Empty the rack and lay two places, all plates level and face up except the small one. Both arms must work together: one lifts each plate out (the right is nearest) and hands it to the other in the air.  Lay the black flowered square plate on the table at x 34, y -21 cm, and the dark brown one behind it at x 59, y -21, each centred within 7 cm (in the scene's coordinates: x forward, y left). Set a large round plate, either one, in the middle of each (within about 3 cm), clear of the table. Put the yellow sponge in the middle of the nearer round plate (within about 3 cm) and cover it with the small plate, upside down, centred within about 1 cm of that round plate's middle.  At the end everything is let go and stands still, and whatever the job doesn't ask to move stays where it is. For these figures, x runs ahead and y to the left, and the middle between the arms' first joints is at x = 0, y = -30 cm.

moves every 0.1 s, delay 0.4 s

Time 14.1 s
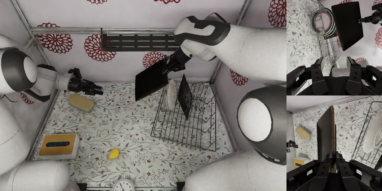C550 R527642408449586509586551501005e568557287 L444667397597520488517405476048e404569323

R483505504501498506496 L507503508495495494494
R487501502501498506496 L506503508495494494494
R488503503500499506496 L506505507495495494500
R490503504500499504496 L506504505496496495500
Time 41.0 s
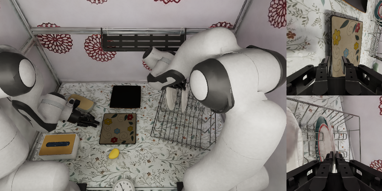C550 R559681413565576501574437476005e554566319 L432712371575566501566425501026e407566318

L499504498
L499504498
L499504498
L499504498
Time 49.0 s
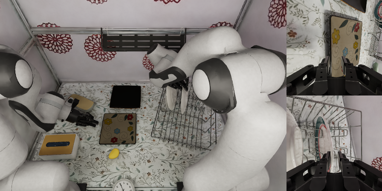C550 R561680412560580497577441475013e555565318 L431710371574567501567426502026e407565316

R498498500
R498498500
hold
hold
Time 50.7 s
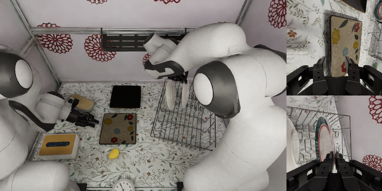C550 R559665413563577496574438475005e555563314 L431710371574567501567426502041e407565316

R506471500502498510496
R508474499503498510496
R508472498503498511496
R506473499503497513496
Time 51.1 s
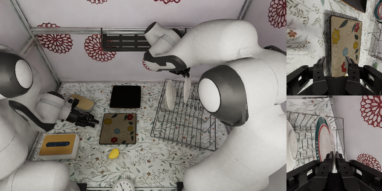C550 R559654413562578496575439475005e556561309 L431710371574567501567426502041e407565316

R508475499503497512496
R504477498502497513496 L502496503500500498500
R495482499502496516496 L504493506500500496500
R486490500500495519496 L508484514500499491500
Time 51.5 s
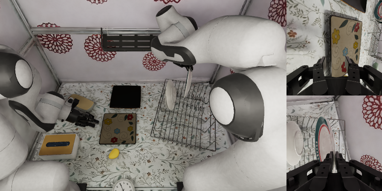C550 R561640413547588502586455475005e559558298 L431710371574567501567426502041e407565316

R483497498499494518496 L511480519500498489500
R475507498497493518496 L513477523501498487500
R473508500498493518496 L514477523501499487500
R475507500498494518496 L514476522500499486500
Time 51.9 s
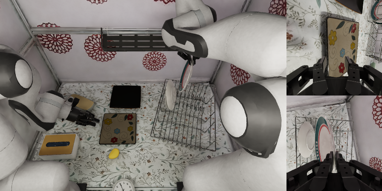C550 R560631412526596506595476479005e562557290 L433708372577564501564423501041e407565316

R475508500498494517496 L513476523500499486500
R485506501499497510496 L507486513500499492500
R482509502500497510496 L507487512500499493500
R474512502500495514496 L510482515500499490500
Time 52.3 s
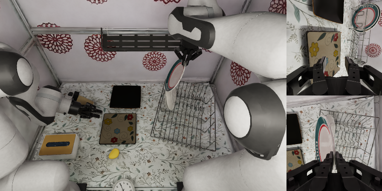C550 R550632411498600504599502489005e563557289 L439698381588548504548412502041e405566318

R478513501499497512496 L509483515500500491500
R482514504500498509496 L507488514500500493500
R475514503501496511496 L509485513500499491500
R472516502500496513496 L509483515501499490500
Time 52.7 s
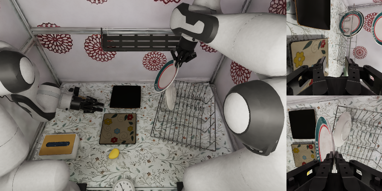C550 R540635410479598501598521496005e563557291 L443690388594535506535406502041e404568321

R474519504500497512496 L508485516500499491500
R474517505500497513496 L509483515500499490500
R474515503500497512496 L509483514500499491500
R479513502500497510496 L507487513500500493500
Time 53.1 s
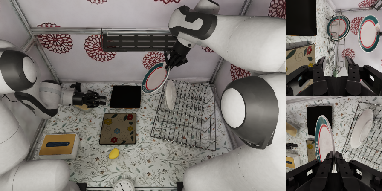C550 R531639411464593499593536501005e563557293 L446684393597524507524403501041e403569324

R485510503500498508496 L505489510500500494500
R487508502500499507496 L504490508500500495500
R489508501500499505496 L503493506500499496500
R491506501500499504496 L503494505500500497500
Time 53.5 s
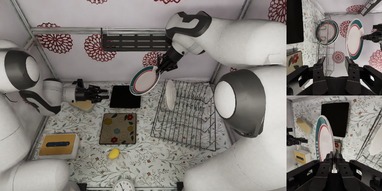C550 R518647411447585496584553507005e562558300 L450677400599510509510400501041e403572327

R494505502500500503496 L503495504499500497500
R497503502 L501497503
R497503502500500502496 L501497503500500498500
R495503501500500503496 L501496503
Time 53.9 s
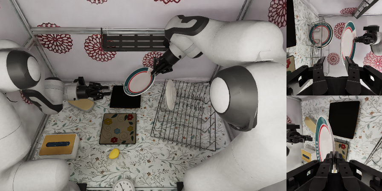C550 R512650412439579494579561509005e561559303 L452673403599503510503400500041e402573329

R494505501500500503496 L502496504500500497500
R495506501500499502496 L502496503
R498503501 L501498502
R500501502
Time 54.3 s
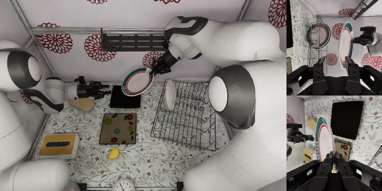C550 R511651412437578494577563510005e560559304 L453672404599501510501400501041e402574330

hold
hold
hold
hold
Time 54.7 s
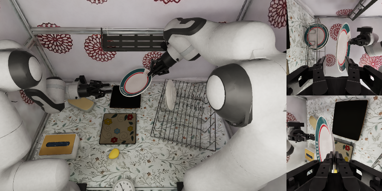C550 R508653412435576493575565511005e560560306 L454671405599499510499400500041e402574330

hold
hold
hold
hold
L506499500
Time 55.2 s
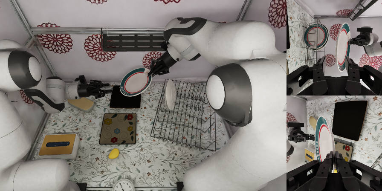C550 R509653412435576493575565511005e560560306 L454671405599499510499400500041e402574330

L511499500
L521499501
L524499502500499501500
L522498501
L516498502501499501490
L511499502500499501490
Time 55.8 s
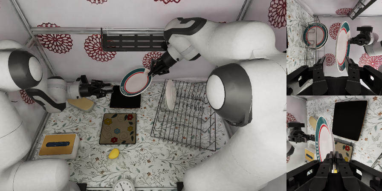C550 R509653412435576493575565510005e560560306 L456671405600498509498400500041e402574330

L511500501500499501492
L510500501
L508500501
L505500501
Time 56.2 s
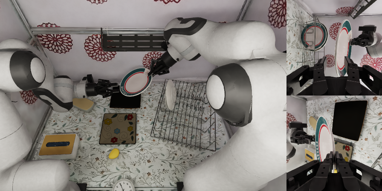C550 R509653412435576493575565510005e560560306 L465670406600499509499400500034e406573330

L506500501500499500483
L507500501500499500483
L507500500500499500486
L504500500500499500481
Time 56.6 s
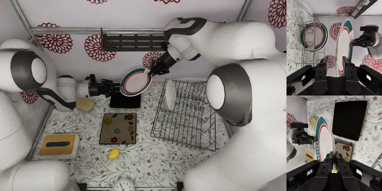C550 R509653412435576493575565510005e560560306 L468670406600500510500400500031e407573330

L501500500500499500487
L500500500501500501489
L500500500501500500495
L500500500501500500495
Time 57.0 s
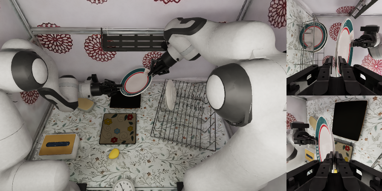C550 R509653412435576493575565510005e560560306 L471670406600499510499400500012e408573330

L500500500500500500495
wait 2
R500500499500500500514
hold
R501499500500500500516
R502500500500500500507
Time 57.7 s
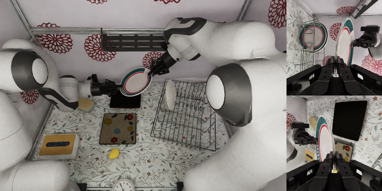C550 R509653412435576493575565510005e560560306 L471670406599500510500400500005e408573330

R507495500500500500513 L494499500
R511489500500500500510 L489499500
R520485500501502496508 L482505503500500503495
R526486499502503493500 L479511506500501506495
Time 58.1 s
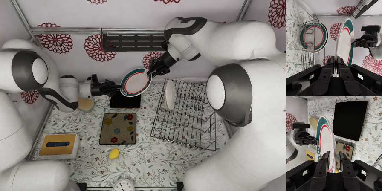C550 R509652412435575493575566510019e560560306 L471671406599500510500400500005e408573330

R529494497505506489500 L482520513499502509495
R531501496506509486500 L486525518499503511495
R531506494507510484500 L490529521499502513495
R530505494507509484500 L490528521498502513495
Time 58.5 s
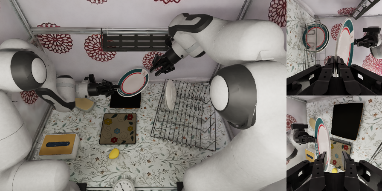C550 R515647413437577495577564509032e561559302 L466672407599503511503400500005e407574330

R518503497504505490500 L494515511499501507495
R514509500503506490500 L492516512499502507495
R516515504504508487500 L489522515499502510495
R512512502504506489500 L492517514499501509495
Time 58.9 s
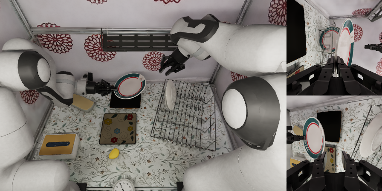C550 R526647412451587507587549505032e563557293 L460681413598517508517402500005e406577334

R503517502503506490500 L494516514499501507495
R504522508504508487500 L491520513499502510495
R502523507503505489500 L491517514499501508495
R499520506502504492500 L495513512499501506495
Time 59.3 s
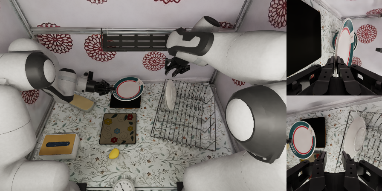C550 R535650412468593517594533497032e563556288 L456690419595531506531405501005e407580337

R504514508503505492500 L494513509500501506495
R502517507503505490500 L493514511500501507495
R498517505502504493500 L495511509499501505495
R500507504501502496500 L497506505499501503495
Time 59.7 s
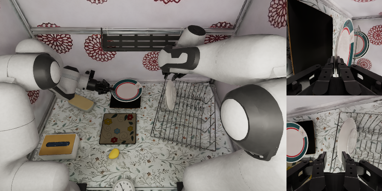C550 R535659413485596523598518489032e561557290 L453698425590543503543410502005e409584341

R502504504501502497500 L497504505500500503495
R500506503501502496500 L497505505500500503495
R499509503502502496500 L497507505499500503495
R499508504502502497500 L498506505499501502495
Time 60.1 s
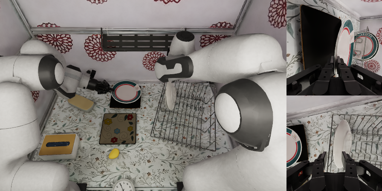C550 R536665416497596526598508483032e560557294 L451703428587550502550413501005e410586344

R501507504501501496500 L497506505500501503495
R500506503501501497500 L497504504
R498504503 L499502503
R499503502501500499500 L498502503500500501495
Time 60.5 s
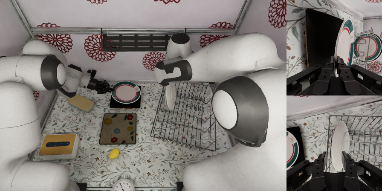C550 R536667416502596527598504480032e559558296 L450705430585553502553415502005e411587344

R500502501 L498501502
R499502501
hold
hold
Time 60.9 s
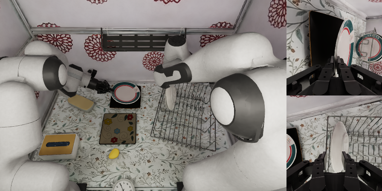C550 R537670417505596528598501478032e559558298 L449707431584555501555416501005e411589345

hold
hold
hold
hold
hold
